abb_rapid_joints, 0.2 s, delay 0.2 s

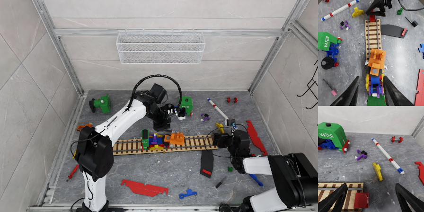R joints 6 87 18 42 3 -1, 371 -276 84, 89 4 -45, 6 -100 3, 94. L joints -32 110 99 -57 23 53, 346 10 183, 8 -52 -85, -100 -2 -7, 47. Camera -120 65 888, 64 -1 -77, 0 -100 1
T_ROB_R: MoveAbsJ [6.2,86.8,18.2,41.9,2.7,-0.6], vmax, fine, tool0;
T_ROB_R: g_MoveTo 94.2;
T_ROB_L: MoveAbsJ [-32.0,110.0,98.7,-56.9,23.3,52.9], vmax, fine, tool0;
T_ROB_L: g_MoveTo 47.1;

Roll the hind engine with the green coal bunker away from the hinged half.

T_ROB_L: MoveAbsJ [-34.4,116.8,105.4,-62.7,26.4,59.4], vmax, fine, tool0;
T_ROB_L: g_MoveTo 46.4;
